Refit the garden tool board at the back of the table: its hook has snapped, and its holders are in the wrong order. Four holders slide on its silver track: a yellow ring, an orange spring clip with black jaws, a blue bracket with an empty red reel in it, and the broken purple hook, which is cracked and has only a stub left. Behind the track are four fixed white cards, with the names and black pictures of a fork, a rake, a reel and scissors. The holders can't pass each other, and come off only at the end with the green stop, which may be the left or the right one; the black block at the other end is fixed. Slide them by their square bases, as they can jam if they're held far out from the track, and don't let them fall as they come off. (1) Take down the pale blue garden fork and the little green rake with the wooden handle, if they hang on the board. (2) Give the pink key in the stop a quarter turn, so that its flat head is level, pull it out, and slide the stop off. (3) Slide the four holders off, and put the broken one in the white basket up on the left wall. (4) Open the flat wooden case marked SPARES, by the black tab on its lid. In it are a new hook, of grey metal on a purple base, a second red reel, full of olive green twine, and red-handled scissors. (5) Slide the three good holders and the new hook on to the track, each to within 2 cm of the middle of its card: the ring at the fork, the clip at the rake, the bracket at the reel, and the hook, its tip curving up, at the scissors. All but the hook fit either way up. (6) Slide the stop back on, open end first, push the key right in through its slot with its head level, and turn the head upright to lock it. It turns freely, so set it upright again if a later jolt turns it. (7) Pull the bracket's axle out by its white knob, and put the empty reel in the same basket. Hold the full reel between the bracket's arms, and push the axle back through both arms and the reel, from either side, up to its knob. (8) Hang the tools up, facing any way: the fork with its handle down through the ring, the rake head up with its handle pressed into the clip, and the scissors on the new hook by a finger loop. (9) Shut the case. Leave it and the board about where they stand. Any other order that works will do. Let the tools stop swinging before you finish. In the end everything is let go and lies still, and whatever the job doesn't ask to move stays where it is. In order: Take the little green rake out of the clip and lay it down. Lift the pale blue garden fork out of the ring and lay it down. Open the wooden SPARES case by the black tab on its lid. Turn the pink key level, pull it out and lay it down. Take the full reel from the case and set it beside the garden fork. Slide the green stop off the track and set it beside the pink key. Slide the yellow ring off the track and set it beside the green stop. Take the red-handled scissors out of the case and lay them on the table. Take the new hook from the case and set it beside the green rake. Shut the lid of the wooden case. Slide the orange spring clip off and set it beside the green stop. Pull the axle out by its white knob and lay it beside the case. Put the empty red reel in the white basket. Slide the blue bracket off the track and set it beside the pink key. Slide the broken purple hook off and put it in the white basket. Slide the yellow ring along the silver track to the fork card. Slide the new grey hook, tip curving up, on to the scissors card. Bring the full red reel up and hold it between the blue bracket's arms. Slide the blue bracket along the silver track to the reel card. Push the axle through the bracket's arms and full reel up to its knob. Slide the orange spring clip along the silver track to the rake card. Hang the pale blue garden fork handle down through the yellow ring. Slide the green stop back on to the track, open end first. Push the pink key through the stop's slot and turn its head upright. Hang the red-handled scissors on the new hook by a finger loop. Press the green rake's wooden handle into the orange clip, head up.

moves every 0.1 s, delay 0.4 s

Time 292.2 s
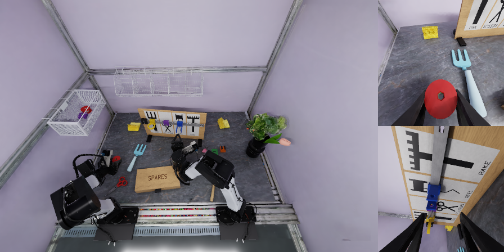C551 R477683378499504600515599496062 L385711352519551584597500477048

R494489488508479483500
R493490487509478482500
R493493487509478482500
R494495486508478482500
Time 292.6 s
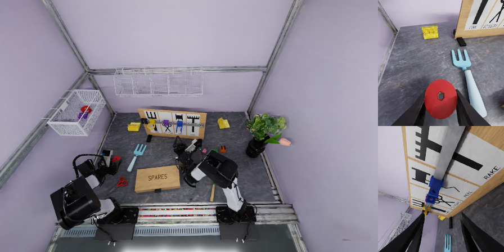C551 R478685374480502598535593505062 L385711352519551584597500477048

R494496485508478482500
R494497485508478482500
R494501484507478481500
R495505484506478480500
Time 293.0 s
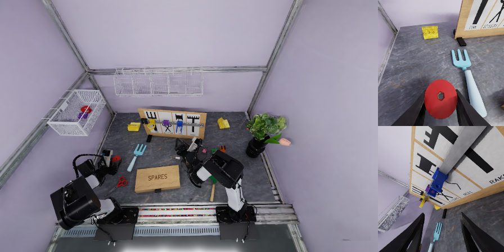C551 R479687370462503593551584518062 L385711352519551584597500477048

R496508483506478479500
R497509483506478479500
R498512482505478479500
R498514482505478479500
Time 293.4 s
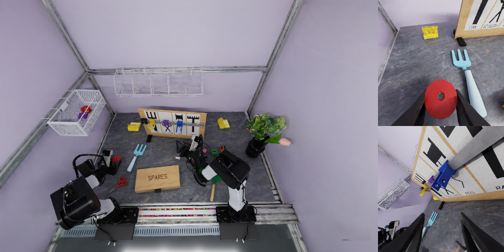C551 R480689367447506585560573533062 L385711352519551584597500477048

R499515481504478479500
R500517481504478479500
R501517482504478479500
R501516483505478480500
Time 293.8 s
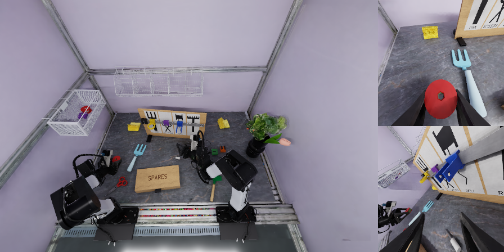C551 R482693364434514574566557548062 L385711352519551584597500477048

R500514484505478480500
R500512484505478481500
R501512484505478481500
R503514484505478480500
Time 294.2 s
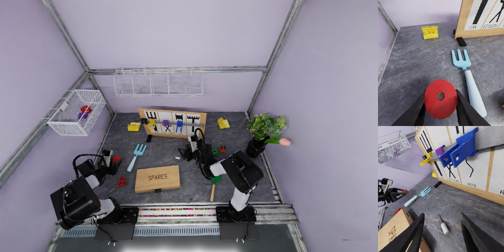C551 R485699361426527562567541562062 L385711352519551584597500477048

R505515483505479480500
R505515483504479480500
R506514482504479481500
R507514483504479481500
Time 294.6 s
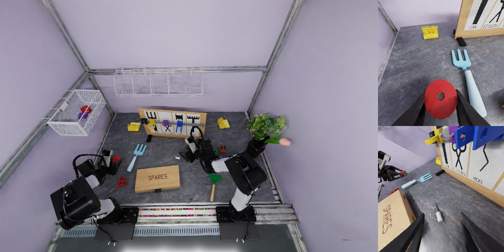C551 R488705358422540549561525576062 L385711352519551584597500477048

R505516484503480482500
R503517484501482484500
R501516486499486488500
R499517488497491492500
